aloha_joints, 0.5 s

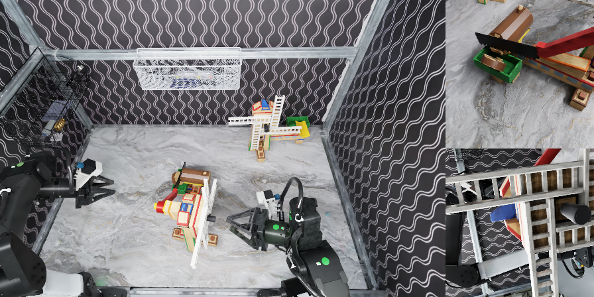R joints 14 32 39 -32 -57 73, 144 -127 281, 27 93 -23, -15 -20 -97, 46. L joints 27 83 71 -78 59 89, 278 252 234, 30 -80 -52, -93 -36 2, 33. Camera -101 -108 914, 62 1 -79, 1 -100 -1
[0.465, 1.449, 1.244, -1.357, 1.038, 1.555, 0.35, 0.247, 0.552, 0.681, -0.563, -0.998, 1.272, 0.49]

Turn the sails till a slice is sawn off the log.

[0.465, 1.449, 1.244, -1.357, 1.038, 1.555, 0.35, 0.244, 0.545, 0.660, -0.546, -1.003, 1.284, 0.50]
